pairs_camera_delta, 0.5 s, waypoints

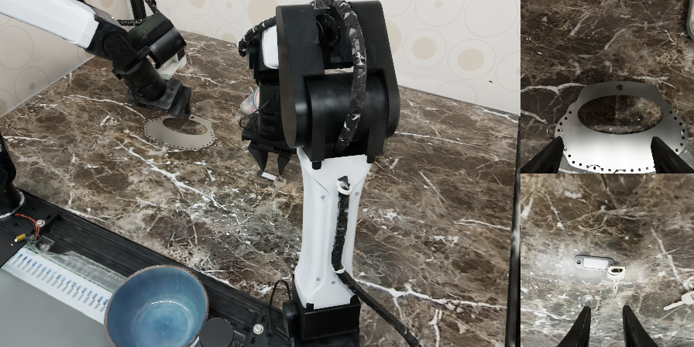R 24 -15 759, -1 68 74, 94 26 -22, 32. L -197 -141 879, 17 29 94, 92 29 -26, 77. Camera 592, 1 -70 -71

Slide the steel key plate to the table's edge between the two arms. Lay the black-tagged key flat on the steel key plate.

R: position x=+3 y=+35 z=+14 rotation rx=-2.3 ry=+2.3 rz=+2.0 grip=-1 | L: position x=+20 y=+17 z=+30 rotation rx=-0.1 ry=-0.7 rz=-0.5 grip=-1
